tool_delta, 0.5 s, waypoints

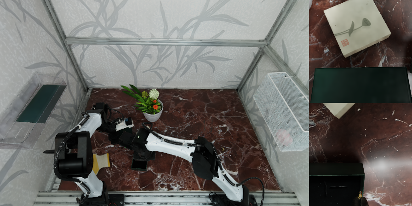R -33 824 313, 6 99 12, 100 -6 -8, 3. L -155 793 428, 57 81 12, 22 -1 -98, 84. Camera 885, 1 77 63, 100 -1 0

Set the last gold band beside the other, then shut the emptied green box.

R565673469504500529497 L519633515494541541498
